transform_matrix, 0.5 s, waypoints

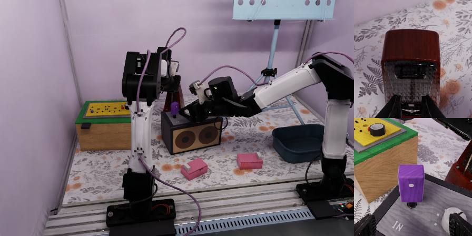R 300 114 189, 71 61 -36, 66 -76 1, 55. L 515 141 177, 70 -31 -64, -40 -92 0, 14. Camera -568 289 688, 84 -13 -52, -15 -99 1
right matrix: 0.270 0.655 0.705 0.300 0.242 -0.755 0.609 0.114 0.932 0.006 -0.363 0.189; gripper: 0.055
left matrix: 0.586 -0.401 0.704 0.515 -0.258 -0.916 -0.306 0.141 0.768 -0.002 -0.640 0.177; gripper: 0.014

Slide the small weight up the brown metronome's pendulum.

right matrix: 0.270 0.655 0.706 0.300 0.240 -0.756 0.609 0.114 0.932 0.005 -0.362 0.188; gripper: 0.054
left matrix: 0.585 -0.401 0.705 0.515 -0.258 -0.916 -0.307 0.141 0.769 -0.003 -0.640 0.180; gripper: 0.011
